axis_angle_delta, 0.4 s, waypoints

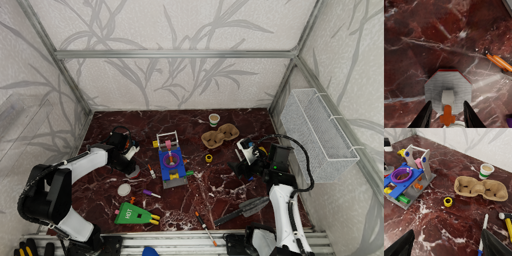R 281 -257 200, 66 55 -51, 64 -77 0, 87. L 319 224 49, 24 -11 -97, -42 -91 0, 40. Camera -121 -72 892, 63 0 -78, -1 -100 0

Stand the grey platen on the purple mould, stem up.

right gripper: 8.6
left position: 0.4 -0.2 -1.4; rotation: 0.23 0.16 0.96 0.4; gripper: 3.9
